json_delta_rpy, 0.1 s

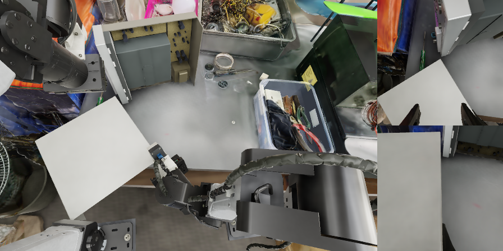R 203 55 34, 80 45 -40, 50 -86 5, 1. L 327 179 238, 46 0 -89, 0 -100 0, 53. Camera 32 13 585, 43 -11 -89, -12 -99 6

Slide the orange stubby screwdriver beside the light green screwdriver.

{"right": {"rotation": {"roll": -0.3, "pitch": -0.2, "yaw": 0.0}, "grip": 0.00}, "left": {"grip": 0.58}}
